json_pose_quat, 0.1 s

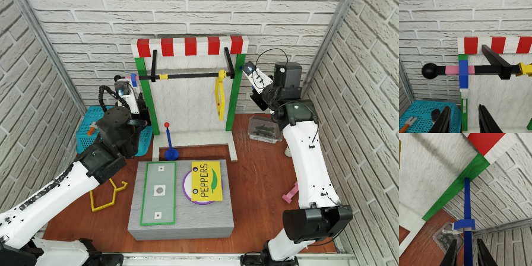R 467 -261 429, 90 9 -42, 35 -70 62, 23. L 379 135 452, 100 8 -1, 8 -100 0, 32. Camera -115 -57 903, 62 0 -78, 0 -100 1
{"right": {"position": [0.467, -0.261, 0.429], "rotation": [0.171, 0.769, 0.345, 0.511], "gripper": 0.023}, "left": {"position": [0.379, 0.135, 0.452], "rotation": [0.027, -0.709, -0.027, -0.704], "gripper": 0.032}}

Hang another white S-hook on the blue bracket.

{"right": {"position": [0.464, -0.262, 0.433], "rotation": [0.172, 0.767, 0.344, 0.514], "gripper": 0.025}, "left": {"gripper": 0.033}}
